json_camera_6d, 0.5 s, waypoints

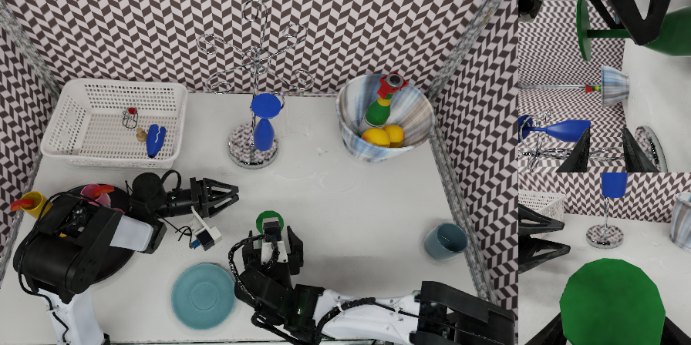R 25 137 782, -8 -64 76, 99 -11 2, 79. L -60 50 802, 98 -15 13, -4 50 87, 35. Camera 851, 3 -49 -87
{"right": {"position": [0.025, 0.137, 0.782], "rotation": [-0.071, -0.758, -0.649, 0.994, -0.108, 0.017], "gripper": 0.079}, "left": {"position": [-0.060, 0.050, 0.802], "rotation": [0.196, 0.853, -0.483, -0.042, 0.500, 0.865], "gripper": 0.035}}

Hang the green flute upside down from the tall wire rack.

{"right": {"position": [0.023, 0.108, 0.739], "rotation": [-0.125, -0.850, -0.512, 0.961, -0.231, 0.149], "gripper": 0.080}, "left": {"position": [-0.060, 0.049, 0.802], "rotation": [0.196, 0.854, -0.483, -0.042, 0.499, 0.865], "gripper": 0.036}}
